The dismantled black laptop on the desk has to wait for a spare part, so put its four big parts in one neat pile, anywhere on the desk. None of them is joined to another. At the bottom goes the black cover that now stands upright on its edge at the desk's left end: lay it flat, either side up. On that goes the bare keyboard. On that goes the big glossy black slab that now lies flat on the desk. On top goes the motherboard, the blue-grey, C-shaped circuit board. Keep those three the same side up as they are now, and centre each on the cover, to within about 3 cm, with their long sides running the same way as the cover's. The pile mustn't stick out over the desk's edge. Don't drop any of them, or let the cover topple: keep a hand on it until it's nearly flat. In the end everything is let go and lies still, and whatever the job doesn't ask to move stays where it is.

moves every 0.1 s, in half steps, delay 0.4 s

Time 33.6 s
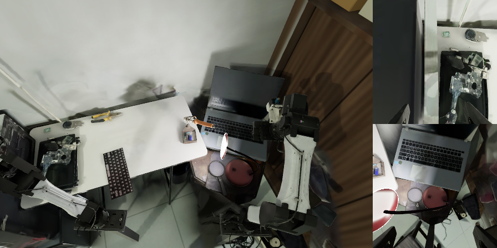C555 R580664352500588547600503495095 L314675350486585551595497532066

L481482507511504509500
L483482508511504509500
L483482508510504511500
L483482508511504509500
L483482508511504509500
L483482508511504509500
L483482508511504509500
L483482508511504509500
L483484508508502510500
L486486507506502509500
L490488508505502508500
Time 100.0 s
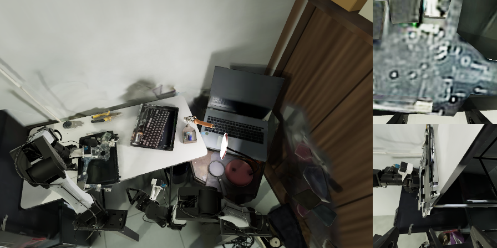C555 R442729317424518562523597501088 L372735353515599501521498402068

L462474514504496505500
L447454518504496505500
L442430538504494505500
L444422549503492507500
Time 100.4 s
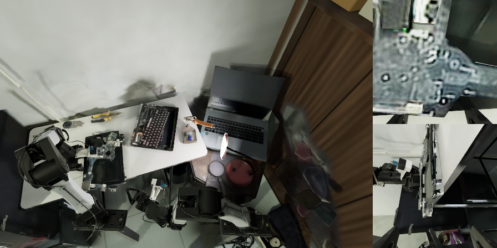C555 R442729317424518562523597501088 L376735353516599500520497402068

L469446551497482505500
L492472545491468503500
L508494543489454502500
L509498552490446505500
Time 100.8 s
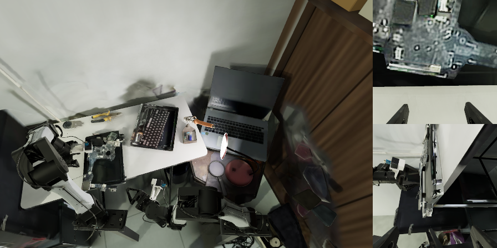C555 R442729317424518562523597501088 L370723359514599505523501403068

L502498559492440509500
L497498563493436510500
L494502563495436511500
L494504563494436513500
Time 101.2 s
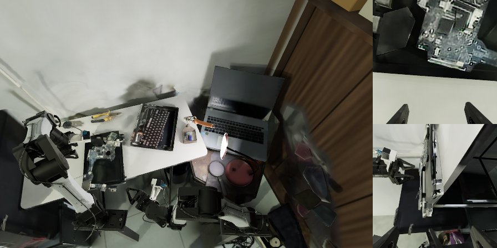C555 R442729317424518562523597501088 L374720364516599502537496407068

L493506565496436514500
L492508567495434516500
L492510567495434516500
L490512567495434516500
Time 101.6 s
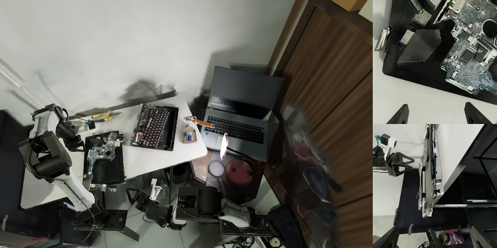C555 R442729317424518562523597501088 L379718372515599502563492423068

L490514567496434517496
L490514567496434517500
L490514570496436517500
L491516573498436518500
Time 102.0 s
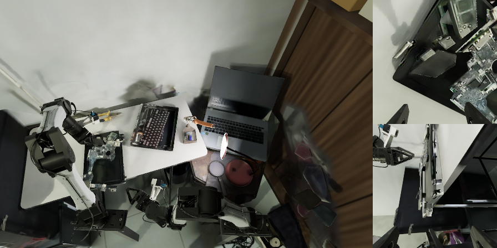C555 R442729317424518562523597501088 L383718380513599501582490443068

L492518571498436518500
L491520568498434518500
L491520568498434518500
L493520569498434518500
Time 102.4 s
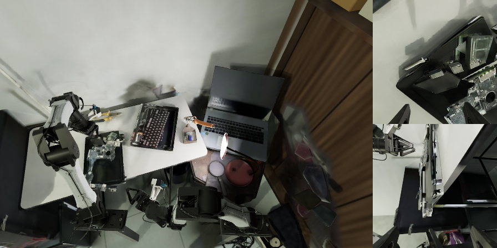C555 R442729317424518562523597501088 L386719387510599501593491465065

L492524567498438518500
L492526567498440518500
L487540556498450518495
L483554548499460516495
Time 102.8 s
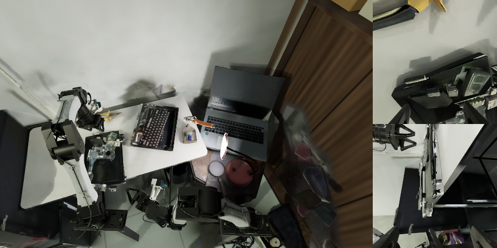C555 R442729317424518562523597501088 L390720396508600499599492493065

L478566533499472516500
L474570533503482517500
L471564534506490516500
L470562531509494515500
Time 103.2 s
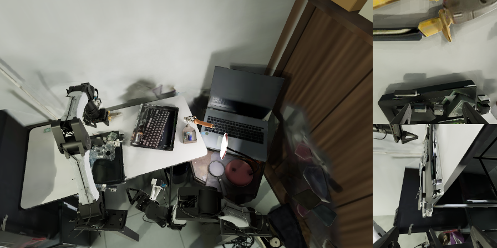C555 R442729317424518562523597501088 L394725402507600496598494518060

L472554520509494515500
L475548510509496515500
L477528499513494516500
L480506487513494516500
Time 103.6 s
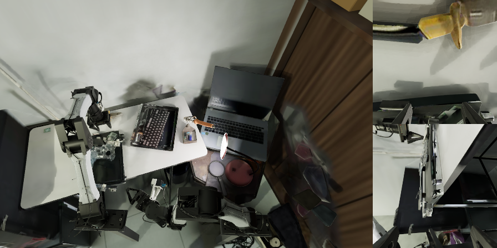C555 R442729317424518562523597501088 L395731401507600494597494522060

L479504489509494515500
L480504490506494513500
L480504494507494514500
L483504486506494513500
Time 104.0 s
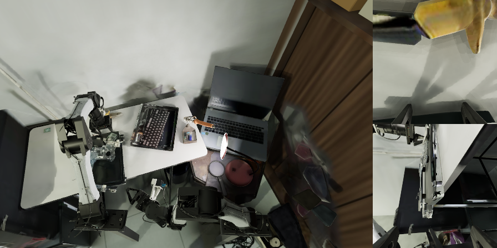C555 R442729317424518562523597501088 L395736398506600496597495523060

L482504491504494512500
L481504492504494512500
L481502497504496512500
L481504492504494512500
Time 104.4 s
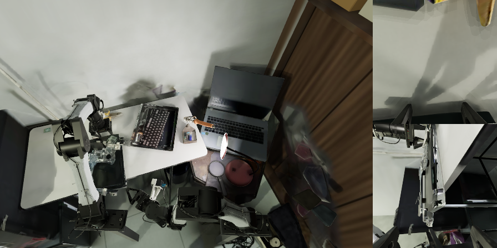C555 R442729317424518562523597501088 L396736394505600497597495524060

L480504490501494513500
L480502494503496514500
L482502495501496513500
L481502497504496512500
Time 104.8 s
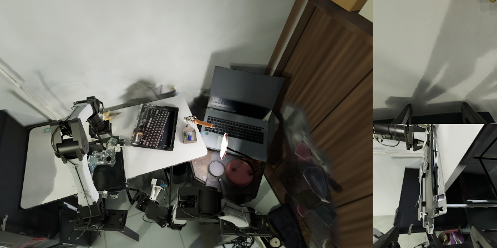C555 R442729317424518562523597501088 L396736392505600498597495525060

L481502500502496511500
L480502501502496511500
L480502506502496511500
L480502506502496511500
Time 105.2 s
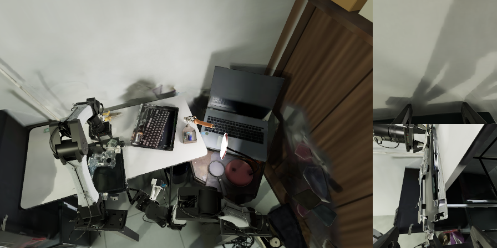C555 R442729317424518562523597501088 L396736390505600498597496525060

L480502506502496511500
L480502506501496513500
L480502506502496511500
L481502507502496511500
L481502507502498511500
L482502505502498511500
L482502505502498511500
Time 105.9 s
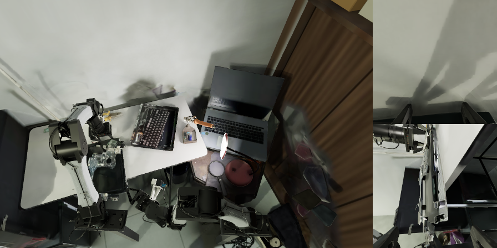C555 R442729317424518562523597501088 L396736389505600498597496526060

L482502505502498511500
L482502505503498509500
L482502505502498508500
L482502505502498508500
L482502505502498508500
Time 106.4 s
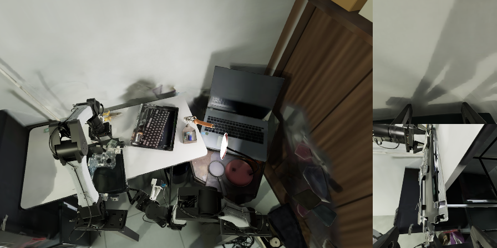C555 R442729317424518562523597501088 L396736389504600498596496526060

L484502506502498508500
L484502506502498508500
L484500506502498508500
L484502506502498508500
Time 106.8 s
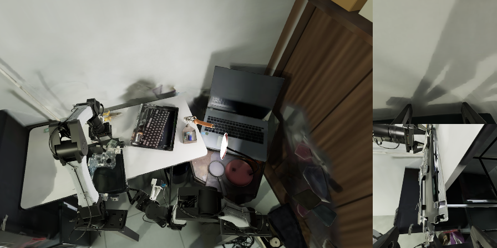C555 R442729317424518562523597501088 L396736389504600498596497526060

L484502506502498508500
L484502506502498508500
L484502506502498508500
L484500506502498508500
L486500507501498506500
L490500508
L492500509
L495500508
L495492523
L494484534501500498500
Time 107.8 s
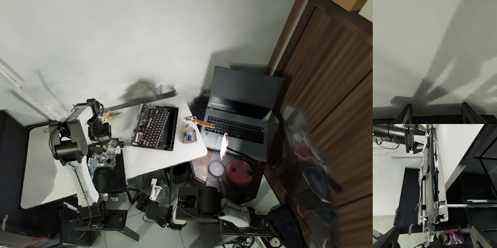C555 R442729317424518562523597501088 L395736389501600498596499527060

L493444536
L493416529
L490402501500504500500
L483398479499506502500
L463404450501510506500
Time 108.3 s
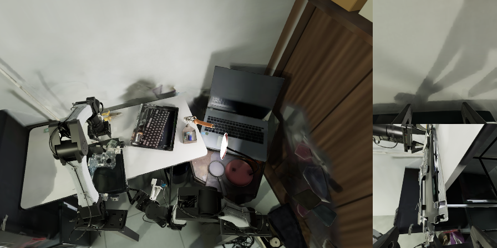C555 R442729317424518562523597501088 L394730393501600499596499527060

L442400436508514510500
L431410431513516513500
L432430432512518515500
L438450441510522514500
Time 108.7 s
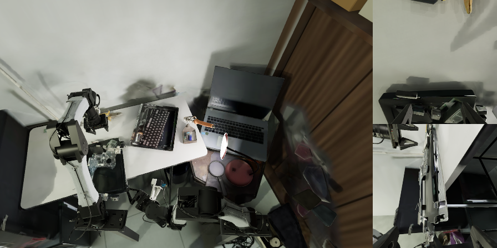C555 R442729317424518562523597501088 L394719390501600496597500526060

L458474470507518512500
L455472473510518511500
L451466468511518512500
L440458456513518513500
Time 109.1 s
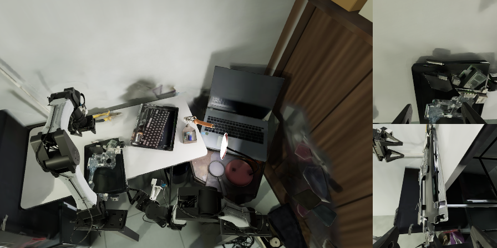C555 R442729317424518562523597501088 L383706376496600501598504521060

L450460474515516514500
L452458475515518514500
L452464471513520513500
L442460460513520513500
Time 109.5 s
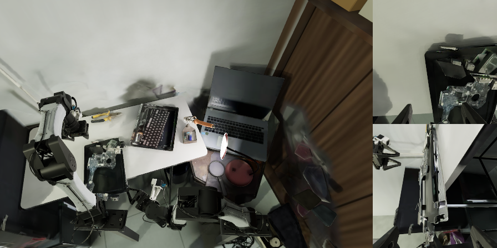C555 R442729317424518562523597501088 L377702368493600502598507517060

L450464474511514512500
L453462474513518513500
L451464468510520514500
L443458456512520515500
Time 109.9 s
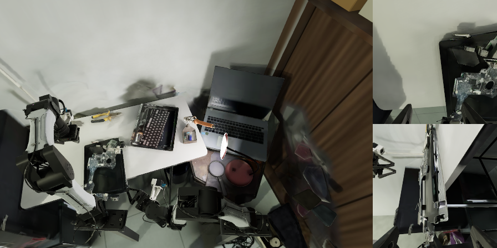C555 R442729317424518562523597501088 L372698361489599505599510512060

L454462472511516512500
L460464477511518512500
L464470479510520511500
L460468477510518511500
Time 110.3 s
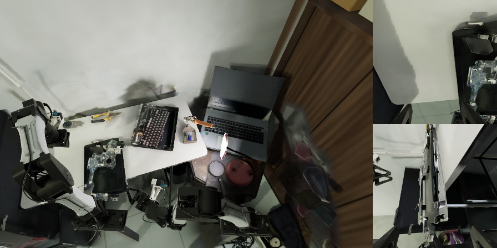C555 R442729317424518562523597501088 L364692352484598509599515508060

L464470481511516509500
L473472490512516508500
L476476496510516507500
L477476499512514508500
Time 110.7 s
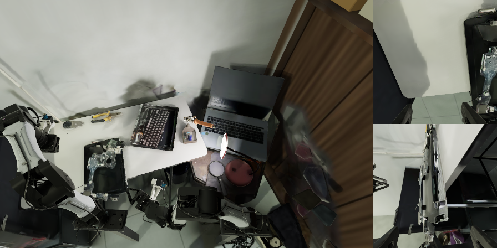C555 R442729317424518562523597501088 L359688345481598511598519504060

L477474502512512508500
L480474506512510508500
L480476509513510506500
L479474510512510508500
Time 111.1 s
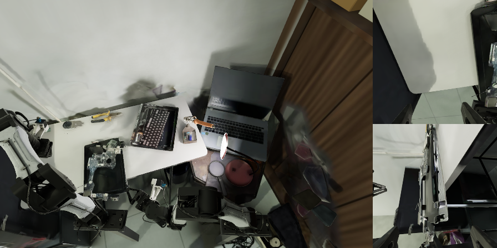C555 R442729317424518562523597501088 L356687341480597512598520500060

L477472509513508509500
L479470510513508509500
L481470514515508510500
L484472518513506509500
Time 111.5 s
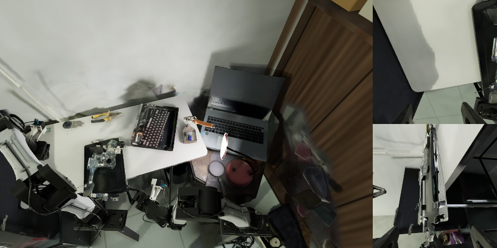C555 R442729317424518562523597501088 L355686340481597512598520498060

L484474521513506509500
L484476521513506509500
L484476521513506509500
L484476521513504509500
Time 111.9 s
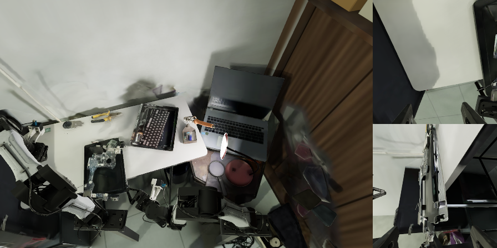C555 R442729317424518562523597501088 L355686338480597513598520497060

L484476521514504507500
L484476521514504507500
L484476521513504509500
L484476521513504509500
